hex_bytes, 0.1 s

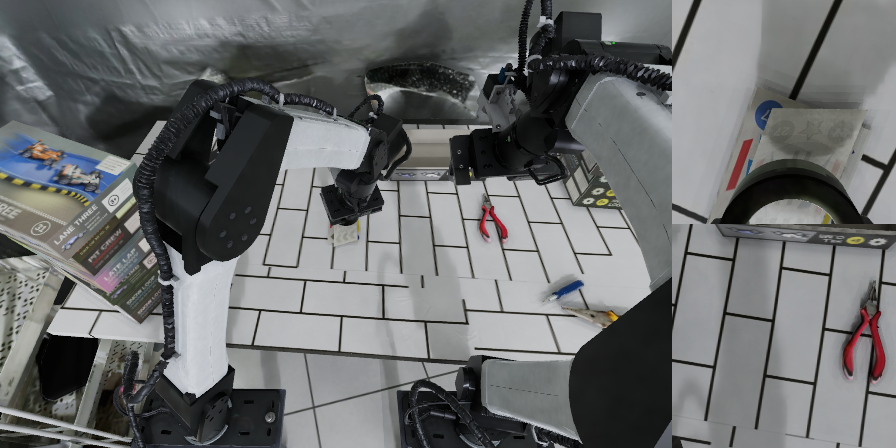R 221 369 388, -4 88 48, 100 0 8, 93. L 13 535 446, -11 94 32, 94 -1 34, 55. Camera 580, -1 79 62, 100 2 0

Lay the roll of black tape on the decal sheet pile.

8008008008008008000058008008008087F78147D7
